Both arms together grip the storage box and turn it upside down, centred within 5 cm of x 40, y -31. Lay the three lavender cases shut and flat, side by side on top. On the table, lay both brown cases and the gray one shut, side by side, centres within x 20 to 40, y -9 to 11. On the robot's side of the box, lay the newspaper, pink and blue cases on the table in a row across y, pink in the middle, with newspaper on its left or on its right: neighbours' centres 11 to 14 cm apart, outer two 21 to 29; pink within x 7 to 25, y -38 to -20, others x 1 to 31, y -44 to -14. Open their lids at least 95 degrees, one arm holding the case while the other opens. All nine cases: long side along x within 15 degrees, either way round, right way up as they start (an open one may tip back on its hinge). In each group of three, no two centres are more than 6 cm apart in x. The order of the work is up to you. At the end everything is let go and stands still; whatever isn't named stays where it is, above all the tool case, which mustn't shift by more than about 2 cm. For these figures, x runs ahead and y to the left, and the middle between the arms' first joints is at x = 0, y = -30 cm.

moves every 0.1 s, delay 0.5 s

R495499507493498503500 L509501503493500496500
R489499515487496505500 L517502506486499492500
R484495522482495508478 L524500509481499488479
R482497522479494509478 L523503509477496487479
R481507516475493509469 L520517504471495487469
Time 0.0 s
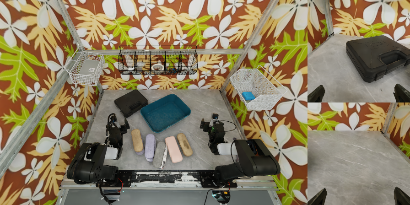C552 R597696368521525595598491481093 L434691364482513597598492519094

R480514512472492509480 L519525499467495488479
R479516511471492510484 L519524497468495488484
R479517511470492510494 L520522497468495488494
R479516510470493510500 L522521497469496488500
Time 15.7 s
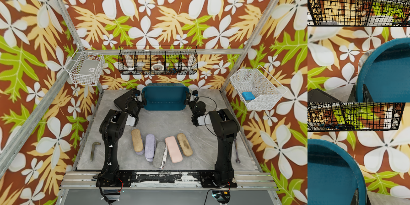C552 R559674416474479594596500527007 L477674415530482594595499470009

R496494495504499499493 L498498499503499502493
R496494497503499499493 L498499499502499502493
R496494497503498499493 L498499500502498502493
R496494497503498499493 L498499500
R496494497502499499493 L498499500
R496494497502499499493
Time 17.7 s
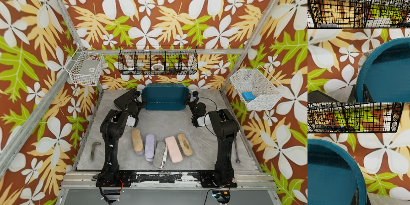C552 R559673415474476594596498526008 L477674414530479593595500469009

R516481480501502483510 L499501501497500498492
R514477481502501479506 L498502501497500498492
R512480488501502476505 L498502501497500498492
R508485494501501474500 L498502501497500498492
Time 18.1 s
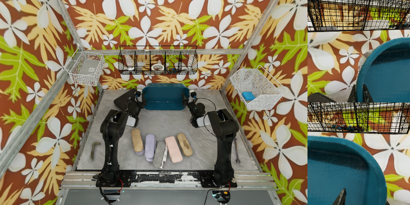C552 R555674413469476592595494531043 L477673414530477593595502470009

R505491499499501474500 L498502501497500498492
R505497502497502473500 L498502501497500498492
R503496503497501473500 L498502501497500498492
R501492503498500473500 L498502501497500498492
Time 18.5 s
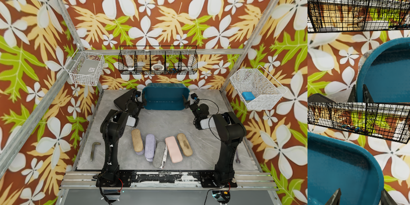C552 R556670406463481591592477532055 L477672414530477592595503469009

R498489502499498473505 L499502501497501498492
R496487501499498473505
R495488502498500473500
R496489503498502472500
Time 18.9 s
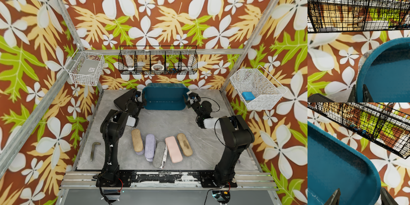C552 R555667404459488590584456532057 L477672414530477592595503469009

R496491503497503472500
R498491504497504472500
R500491505497505472500
R501490505498505472500
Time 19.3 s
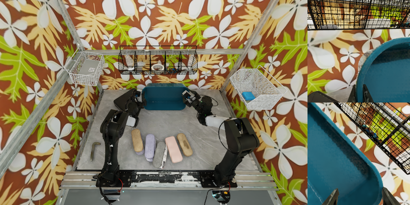C552 R552665404453501588565433535061 L477673414529478593595501470009

R502490504498506472500
R503490503498506471500 L501498499
R504491505498506473500 L501498499
R506493507498507474500 L501498499
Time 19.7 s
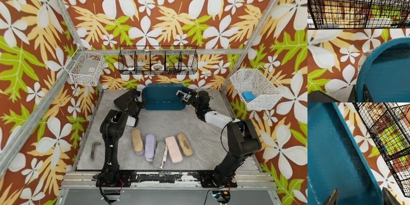C552 R545662404450513585543418537061 L477673414529479593595501470009

R511501514497507479495 L501498499
R514511519496508484495 L501498499
R516519518494508489500 L501498499
R517522517494508493494 L501498499
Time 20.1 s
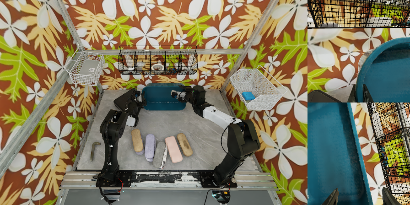C552 R539658405452524584518409536061 L477674414529480593595500470009

R517514516495508496494 L501498499
R517506517497508498500 L501498499
R518503517498508499500 L501498499
R519504516498508499500 L501498499
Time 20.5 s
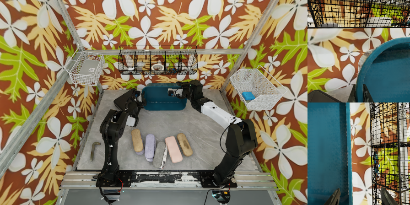C552 R536654408456529585502406533057 L477674414529480593595500470009

R519506516497508499500 L501498500
R518506517497508499500 L501498500
R519504515498508500500 L501498500
R520503513498508500500 L501498500
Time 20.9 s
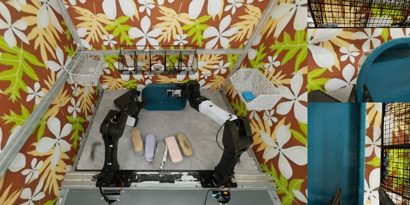C552 R536659411457533584498407536051 L477674414530480593595500470009

R521503510498508500500 L501498500
R520502510498508500500
R520502510498508500500
R519502510498508500500 L501498500
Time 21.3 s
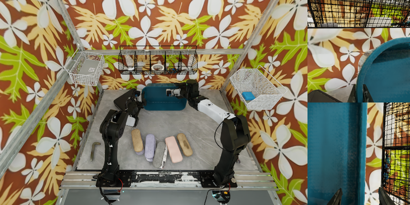C552 R535660413457533584497407536051 L477674414530480593595500470009

R520502510498508500500 L501498500
R520502510498508500500
R520502510498508500500
R519502510498508500500
R519502510498508500500
R517502508498507500500
R514502506498506500500
R513502506497505500500
R513502505497505500500
R513502505498506500500
